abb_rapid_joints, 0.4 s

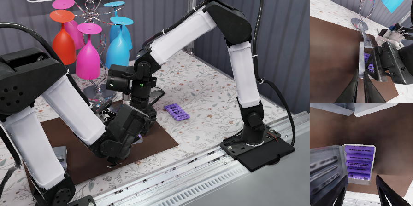R joints 57 108 69 -43 -1 64, 197 3 28, 6 14 -99, -12 -98 -15, 60. L joints -78 81 16 23 -49 -60, 181 66 61, 84 -31 -44, -13 -91 40, 10. Camera -498 322 621, 74 -42 -54, -49 -87 0
T_ROB_R: MoveAbsJ [56.7,107.7,68.9,-42.6,-0.8,64.4], vmax, fine, tool0;
T_ROB_R: g_MoveTo 60.5;
T_ROB_L: MoveAbsJ [-77.9,81.2,15.9,22.5,-48.7,-60.5], vmax, fine, tool0;
T_ROB_L: g_MoveTo 9.5;

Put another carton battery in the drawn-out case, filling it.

T_ROB_R: MoveAbsJ [52.9,95.0,62.4,-49.1,0.2,61.0], vmax, fine, tool0;
T_ROB_R: g_MoveTo 65.9;
T_ROB_L: g_MoveTo 4.8;
